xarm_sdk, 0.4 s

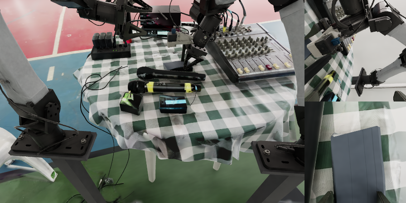R 379 -46 28, -9 44 -89, 99 14 -3, 50. L 320 89 211, 10 -96 -26, -34 -28 90, 89. Camera -252 0 412, 72 11 -68, 10 -99 -5
right.set_servo_cartesian([379.2, -45.9, 28.4, -178.4, -26.8, 97.6])
right.set_gripper_position(461)
left.set_servo_cartesian([320.1, 88.6, 210.9, 106.4, -20.9, 0.2])
left.set_gripper_position(819)

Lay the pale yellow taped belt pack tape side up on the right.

right.set_servo_cartesian([380.5, -46.5, 91.1, -182.8, -27.4, 101.1])
right.set_gripper_position(240)
left.set_servo_cartesian([320.1, 88.6, 211.0, 106.4, -21.0, 0.1])
left.set_gripper_position(831)
